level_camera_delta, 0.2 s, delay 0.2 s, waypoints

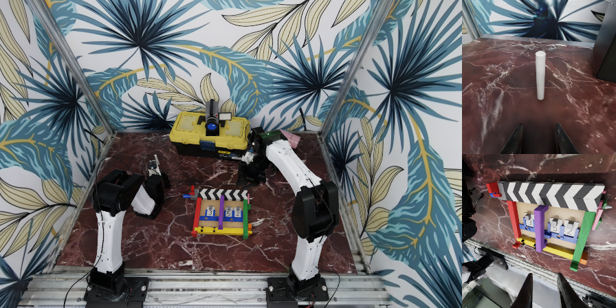R 49 722 421, -45 88 -16, 89 45 -4, 23. L -328 881 582, -24 29 93, 97 1 24, 33. Camera 898, 1 79 62, 100 -2 0

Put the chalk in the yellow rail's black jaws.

R501500501500499499501 L500470512511501501499
